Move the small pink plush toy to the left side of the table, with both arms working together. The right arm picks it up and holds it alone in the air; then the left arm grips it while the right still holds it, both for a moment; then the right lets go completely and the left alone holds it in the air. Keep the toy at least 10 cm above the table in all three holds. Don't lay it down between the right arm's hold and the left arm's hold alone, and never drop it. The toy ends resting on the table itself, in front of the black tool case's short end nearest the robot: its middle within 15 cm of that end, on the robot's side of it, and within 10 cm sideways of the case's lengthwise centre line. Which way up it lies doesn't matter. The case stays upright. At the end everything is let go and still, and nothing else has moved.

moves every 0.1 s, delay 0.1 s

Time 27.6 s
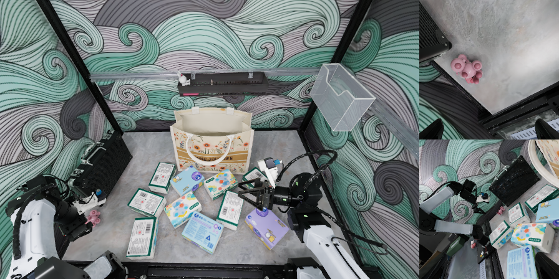C547 R518634317402500519514572568093 L378667304488599512571517432093

L499498500
hold
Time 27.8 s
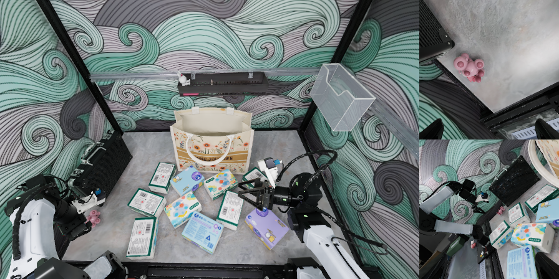C547 R518634317402500519514572568093 L378666304487598512571518432093

hold
hold
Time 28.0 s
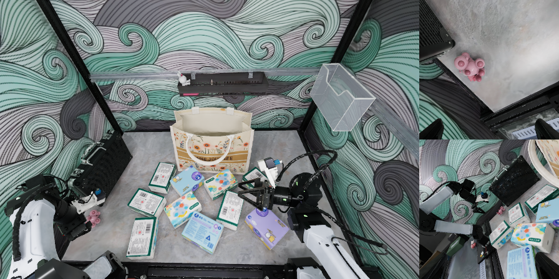C547 R518634317402500519514572568093 L378666304486598512571519432093

hold
hold
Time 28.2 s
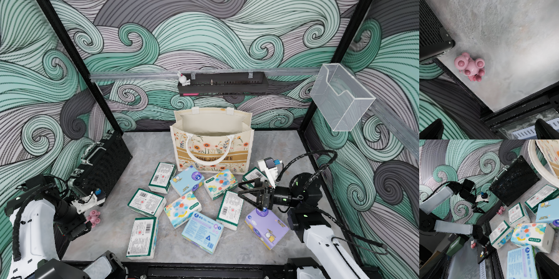C547 R518634317402500519514572568093 L378666304486598512571519432093

hold
hold
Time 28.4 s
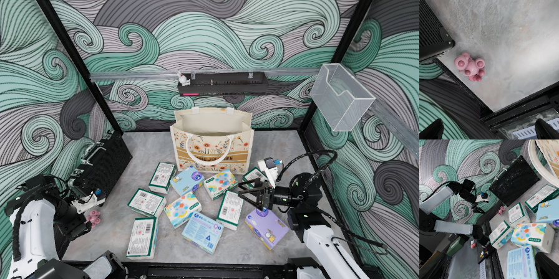C547 R518634317402500519514572568093 L378666304486598512571519432093

hold
hold
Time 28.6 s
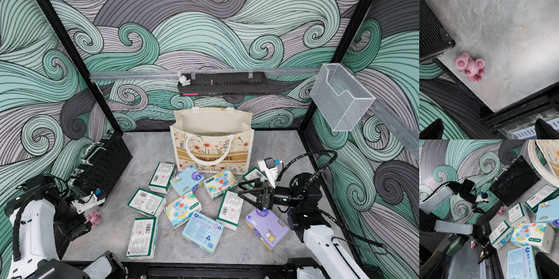C547 R518634317402500519514572568093 L378666304486598512571519432093

hold
hold
